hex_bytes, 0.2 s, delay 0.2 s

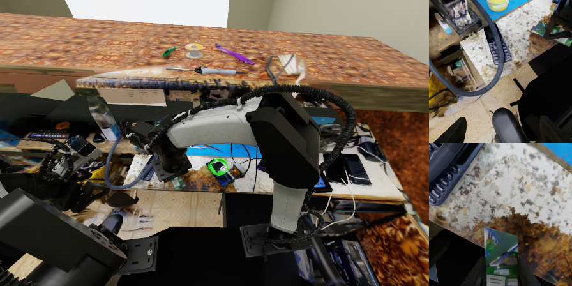R -113 496 284, -9 98 16, 86 -1 51, 32. L -295 409 203, 33 80 51, 84 0 -54, 75. Camera 553, 4 75 66, 100 -5 0

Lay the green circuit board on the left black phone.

66E9D767D85D7A5835D64800800800800800800344
